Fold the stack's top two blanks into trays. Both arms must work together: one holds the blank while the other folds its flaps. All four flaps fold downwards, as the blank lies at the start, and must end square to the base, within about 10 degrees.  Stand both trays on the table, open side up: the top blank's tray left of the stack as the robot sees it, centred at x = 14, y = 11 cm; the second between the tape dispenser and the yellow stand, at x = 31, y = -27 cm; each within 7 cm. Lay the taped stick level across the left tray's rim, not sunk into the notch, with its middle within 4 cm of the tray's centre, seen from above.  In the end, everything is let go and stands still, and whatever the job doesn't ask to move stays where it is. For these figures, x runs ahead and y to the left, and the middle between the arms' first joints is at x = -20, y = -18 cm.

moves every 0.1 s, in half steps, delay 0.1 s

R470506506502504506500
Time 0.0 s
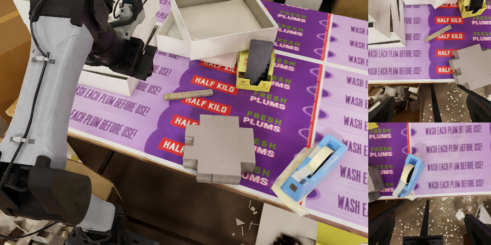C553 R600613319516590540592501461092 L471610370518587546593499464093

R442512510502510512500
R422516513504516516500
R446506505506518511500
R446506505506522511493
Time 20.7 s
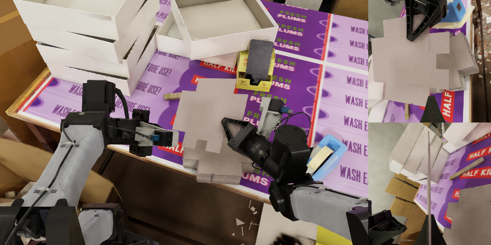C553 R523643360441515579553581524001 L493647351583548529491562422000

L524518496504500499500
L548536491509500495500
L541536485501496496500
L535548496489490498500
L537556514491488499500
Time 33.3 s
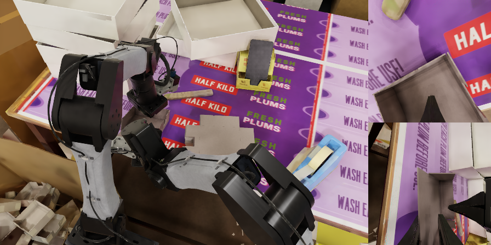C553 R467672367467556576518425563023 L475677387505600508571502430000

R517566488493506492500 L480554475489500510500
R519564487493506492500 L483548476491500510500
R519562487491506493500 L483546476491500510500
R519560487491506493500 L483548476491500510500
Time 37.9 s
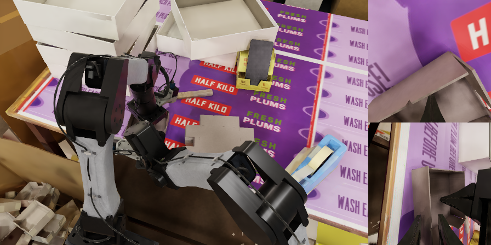C553 R470678369473561575517427566024 L474687385504600505571501430000

R498492501 L492512490496500506500
R498494501 L492514490496500506500
R500496500 L492514490495500504500
L492514490495500504500
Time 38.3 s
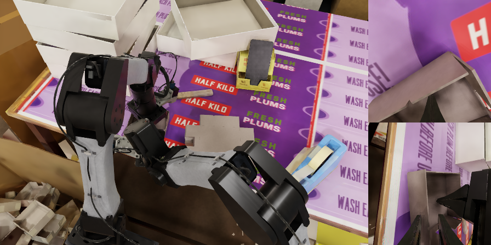C553 R470677369472560575518426565024 L474687385504600505571501430000

L492512490496500506500
L492512490496500506500
L492514490496500506500
R500496483 L492486490495500504500
R498492465502498499500 L491460488496500506500
R511490449504496499500 L493430492497498503500
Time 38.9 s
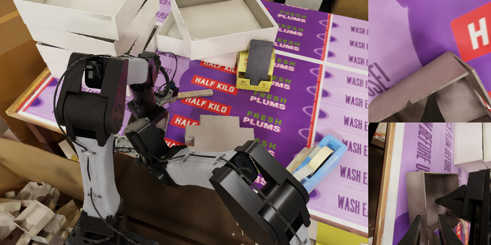C553 R470675369471559576518426565024 L473687384502600503571500430000

R526500435503494497500 L500402513508498499500
R530514436501492491500 L505392532518498496500
R543520436503490490500 L513394531516490486500
R553520430505488490500 L519404523510480475500
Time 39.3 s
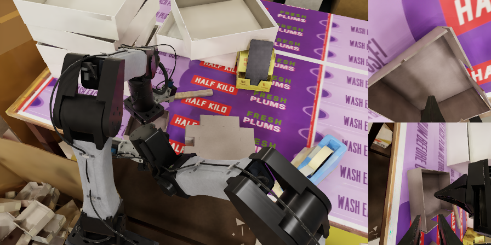C553 R473670363467554577519424561024 L471679380500600497572498430000

R566522423507486489506 L533420514504470464500
R568522424507484489506 L546428511504466458500
R570526428506484487505 L558436507503464454514
R572530429506482487500 L561440503502462452506
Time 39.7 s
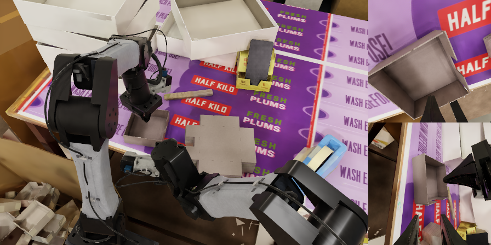C553 R482667353462547580516419556030 L473673380512599494579487440002

R552532449502488487500 L549444506503470463500
R555534452502488487500 L549450499501470461500
R562530448503486490500 L552456492498468458507
R555534457500490489500 L542462493499474467507
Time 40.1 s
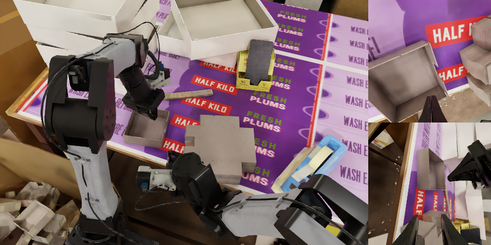C553 R491666345457542580512415552031 L479669380529596495584472454004

R556534454500488489500 L546462492498472465513
R561532450502486489500 L550464490498468460510
R580534444502484489506 L556466484494464455513
R580532445502484489506 L558464483491462452509
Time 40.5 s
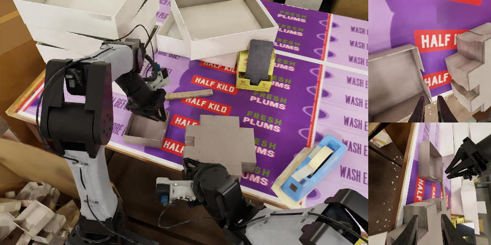C553 R501665340454538580510412547033 L484669378543590498585458467020

R577534453500484489505 L558466483489462451512
R567536461497486491500 L553468483489466453509
R550534467495488491500 L544466486490472461500
R533534480493490492500 L544468486491476465500
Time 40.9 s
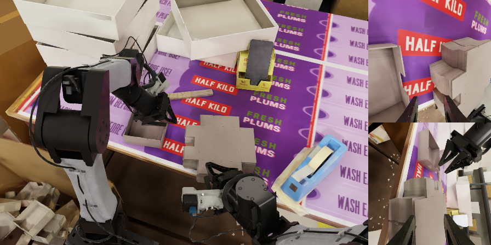C553 R514664336452535581507410543039 L490670376559580503580442484035

R524534489491490493500 L543472489493478469500
R517538489489492493500 L538472486494484472500
R510538486489492493500 L536476487495490481500
R503538484489494493500 L535476490499496485500
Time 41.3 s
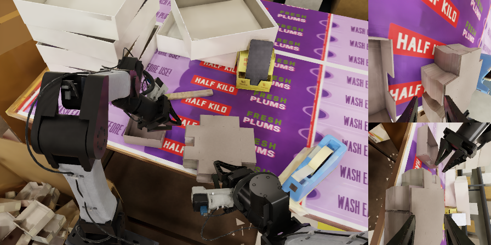C553 R518664337451534580506409542039 L494671375567574508574433496035

R503538484489496493500 L535478490500500489500
R503538484487498494500 L531478491503502490500
R505538485487498494500 L529480492503502490500
R503536486490498495500 L529482492505502490500
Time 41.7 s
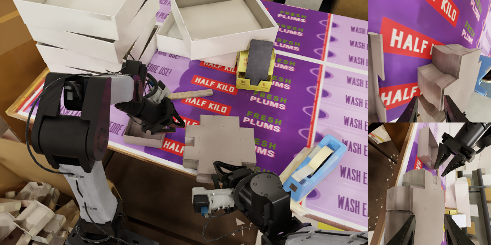C553 R518664337450535579504410543039 L496672374568573508573432498035

R504530488492498496500 L527480492504502492500
R504528488492500496500 L523478492504504492500
R504518492495500498500 L519474495504504492500
R503510497 L518474496505504492500
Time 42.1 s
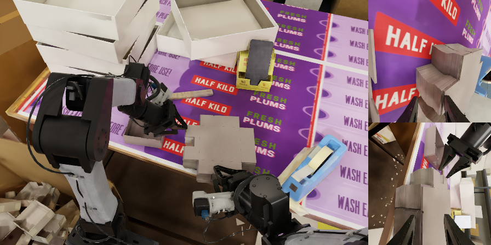C553 R518667336449538577503411546039 L498674373569572508573431499035

R501508497 L518474496505504492500
L518474496505504492500
L516476498504502494500
L510484498502502495500
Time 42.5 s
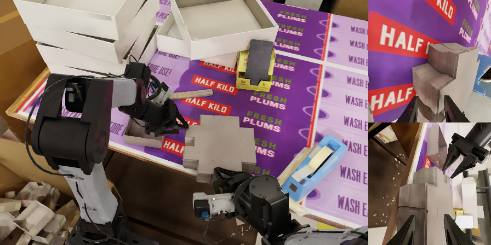C553 R519669335450539577502412547039 L499672373570571508571430497035

L504492501
L503496501
hold
hold
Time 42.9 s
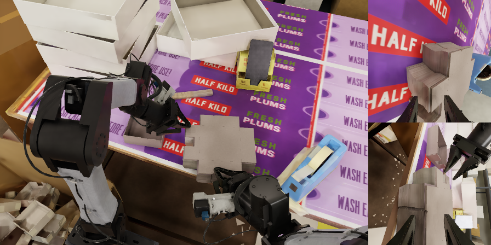C553 R518668335450539577502411546039 L500670373571570508570429497035

hold
R499498504 L499506503
R499498509 L499512503
R498496511 L498518501
R498492513 L497522497
R498488518 L497528492
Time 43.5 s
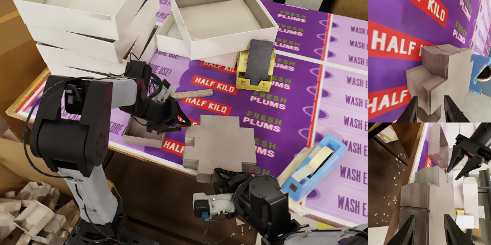C553 R519669335450540577502412547039 L500670374572569510570428495035

R495486521 L497534492
R493484522 L497536491494500502500
R492480520 L496534489492500503500
R493482517 L497528491492500503500
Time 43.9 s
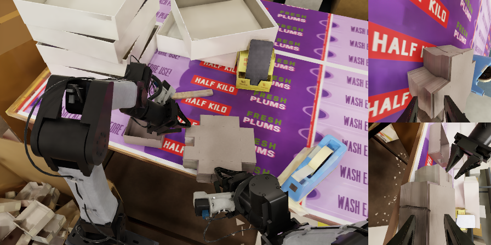C553 R519670336450541577502412548039 L500672374572569511569428494035

R493484515 L495524493492500503500
R493484515 L495524493492500503500
R493482515 L495522493494500502500
R495486510 L495522493494500502500
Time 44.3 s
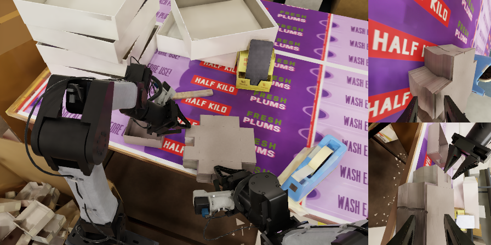C553 R519669337450540577503412547039 L500673374572569510570428494035

R498492505 L496518495
R499496503 L497512497
R499496503 L497510497
R499496503 L497508497
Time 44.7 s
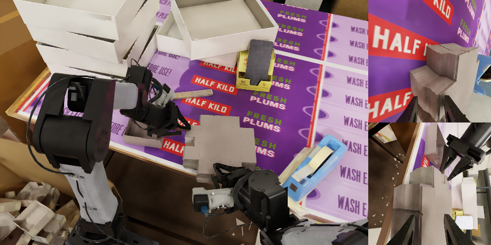C553 R518668338450539577502412547039 L500674373572569509569428495035

R499496503 L495508498
R501496502 L495508498
R501496502 L497508497
R501496502 L497508497
R501496502 L497508497
L497508497
L497508497
L495508498
L495508498
L497508497
L497508497
L497508497
L495508485
L494510472
L495508462
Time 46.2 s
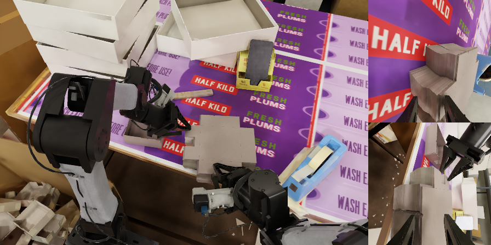C553 R518668338450539577502412547039 L500674373573568510568427494035

L495506457495500504500
L495506462496500506500
L495506470496498506500
L496506472498498505500
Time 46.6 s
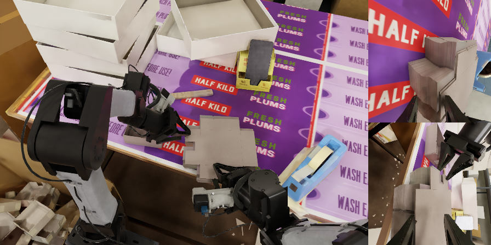C553 R518668338450540577502412547039 L500674369574567510567426494036

L496506472498500505500
L497506469496500506500
L498506471496500508500
L497506475496500508500
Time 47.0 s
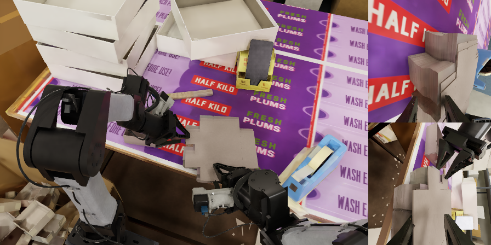C553 R518668338450540577502412547039 L500674366574567510567426494036

L499506479496500506500
L498506482496500506500
L498504482496500506500
L498506482496500506500
L498506484496500506500
L498504484496500506500
L498504484496500506500
L498504484496500506500
L498504484496500506500
L498506484496500506500
L498506477496500506500
L499508473496500506500
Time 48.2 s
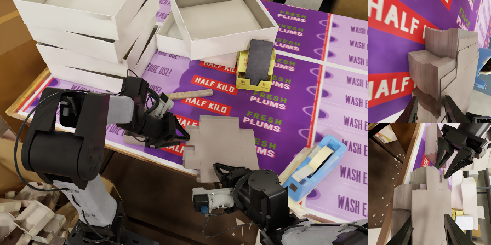C553 R518668338450540577502412547039 L499674365574567510567426494036

L497510469496500506500
L498512471496500506500
L498512471496500506500
L498512471496500506500
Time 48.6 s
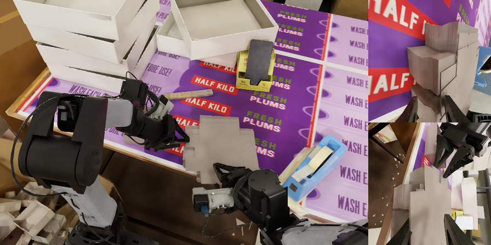C553 R518668338450540577502412547039 L499674363574566510567426494036

L499512473494500506500
L498512477495500508500
L499510479495500508500
L499510479495500508500
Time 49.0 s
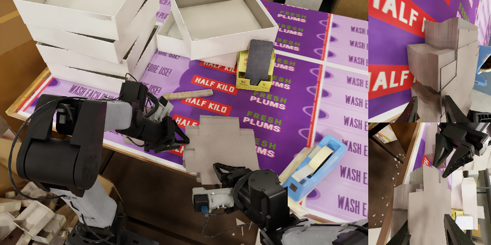C553 R518668338450540577502412547039 L499674362574566511567426494036

L500510481494500506500
L498512482494500506500
L498512482494500506500
L498510482494500506500
R499502498 L496490482494500506500
L494468483494500506500
R499508492502500499500 L493450498498500507500
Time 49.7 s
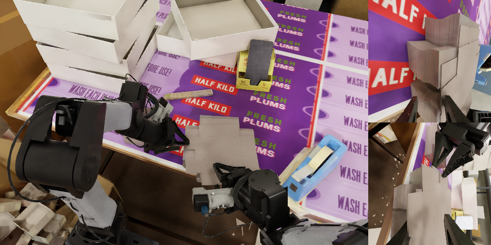C553 R518668338450540577502412547039 L499674359573567508568426497036

R499512485506500498500 L495434527508500505500
R499514473514500497500 L497424556520508503500
R503528463515502495500 L500420570529516502500
R509568443502500487500 L503430578536526506500
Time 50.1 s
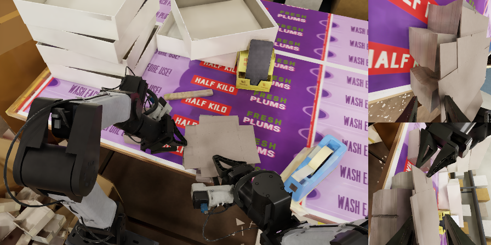C553 R517660339448524582508406533040 L497670359570572503572430499036

R511576443498502482500 L501444578539534509500
R511570455491502482500 L501452580541540513500
R513566465488502483500 L502456582543544514500
R514556474486502486500 L505460583545546513500
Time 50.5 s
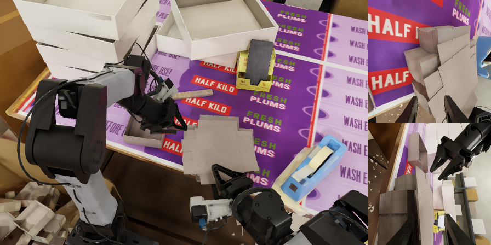C553 R517662335449518584507403525040 L497665368565576499574436480036

R512556474484500486500 L506464581545548513500
R510554475484498486500 L508468580545548513500
R509554473485498488500 L512470579545550513500
R505542479488498490500 L513472576543550514500
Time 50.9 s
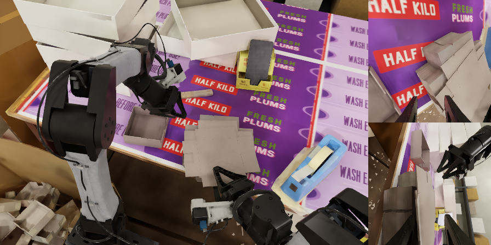C553 R518665333450521584505404526040 L497665379558581497571447454036

R502524487492498495500 L515474576542550515500
R501508496 L515478576542550515500
L515480576542550515500
L512482574542548515507
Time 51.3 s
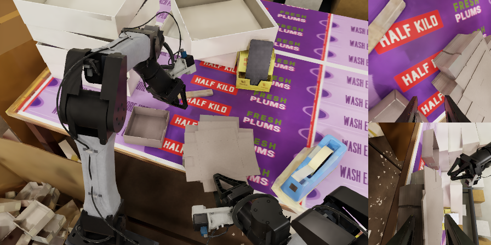C553 R518669331450526583501405531040 L498666390550586496561462431036

L514482574541548513507
L515484571539548514506
L517488570537548514500
L516490569538548516505
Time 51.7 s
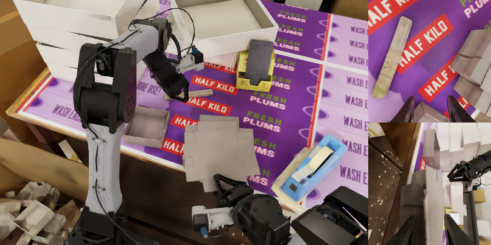C553 R518669331450527582501405531040 L498668400542591499545478413044

L516492569538548516500
L518496566535546515500
L519498563532542512500
L516490545524528506500
